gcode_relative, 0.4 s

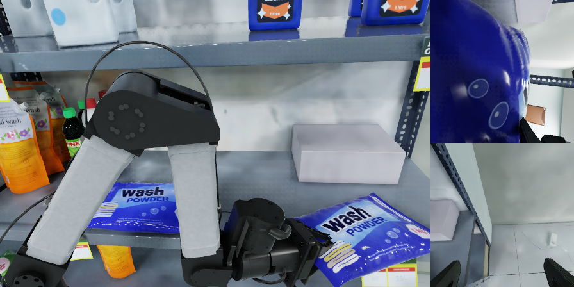R 271 -597 318, 84 -2 -54, -3 -100 -1, 92. L 157 -132 26, 46 -84 -28, 11 -26 96, 37. Camera -242 -2 440, 88 14 -45, 13 -99 -6

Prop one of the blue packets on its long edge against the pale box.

T2 G91 G1 X0.3 Y0.1 Z-0.6 A0.1 B-0.1 C0.2 S0.0
